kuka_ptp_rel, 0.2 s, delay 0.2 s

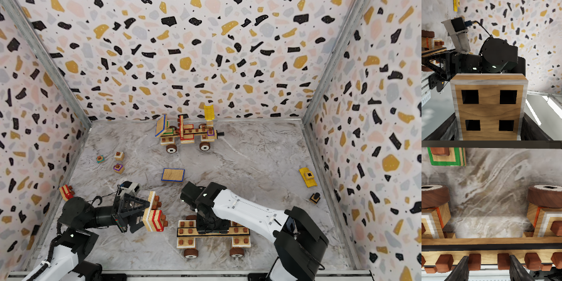R joints 53 90 66 -66 -1 53, 156 -91 88, 0 0 -100, 1 -100 0, 45. L joints -16 44 15 34 69 -104, 157 96 249, 10 -100 2, 16 4 99, 63. Camera -118 -107 907, 63 2 -77, 0 -100 -3

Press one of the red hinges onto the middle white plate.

R: PTP_REL {A1 0.02, A2 -0.28, A3 1.30, A4 -1.48, A5 -0.01, A6 0.02}
R: GRIP(0.0)
L: GRIP(22.1)
